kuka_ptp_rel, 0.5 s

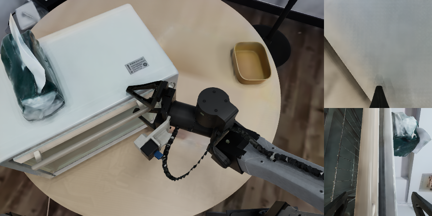R joints 41 84 45 33 -26 -88, 283 38 253, 38 92 -9, 11 5 99, 93. L joints 51 116 59 -78 61 71, 248 383 78, 48 -81 -34, -17 -47 87, 0. Camera 58 -3 730, 40 -4 -92, -5 -100 2

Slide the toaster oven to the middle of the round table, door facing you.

R: PTP_REL {A1 0.72, A2 -8.07, A3 -11.89, A4 5.53, A5 -2.16, A6 -0.09}
R: GRIP(92.7)
L: PTP_REL {A1 -3.72, A2 -0.79, A3 -2.25, A4 -1.56, A5 4.33, A6 -1.64}
